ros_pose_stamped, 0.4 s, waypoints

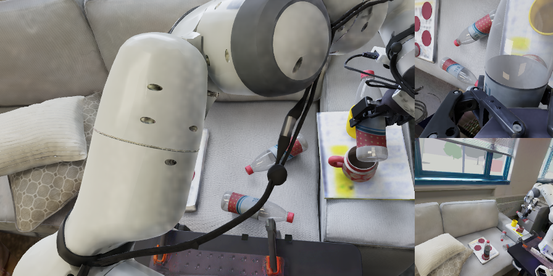R 493 -336 295, 3 50 -86, 15 -86 -49, 67. Camera 0 -212 1069, 48 30 -82, 15 -95 -26
pose: {position: {x: 0.4933, y: -0.3362, z: 0.2946}, orientation: {x: -0.963, y: -0.069, z: -0.036, w: 0.258}}
gripper: {position: 0.0665}

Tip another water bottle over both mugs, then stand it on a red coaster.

pose: {position: {x: 0.5609, y: -0.1942, z: 0.2433}, orientation: {x: -0.913, y: -0.216, z: -0.130, w: 0.321}}
gripper: {position: 0.0261}
